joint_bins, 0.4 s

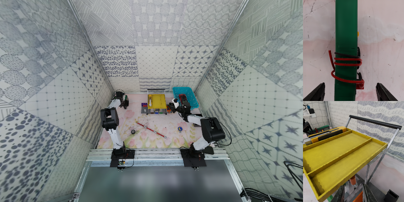R joints 9 93 42 36 -36 -10, 420 -139 168, 67 70 -23, 72 -69 0, 25. L joints 8 116 89 -32 3 7, 501 369 81, 50 1 -87, 2 -100 -1, 74. Camera -113 57 887, 63 -1 -77, -1 -100 0

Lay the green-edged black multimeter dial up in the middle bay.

128 128 128 128 128 128 71 127 134 130 133 127 127 204
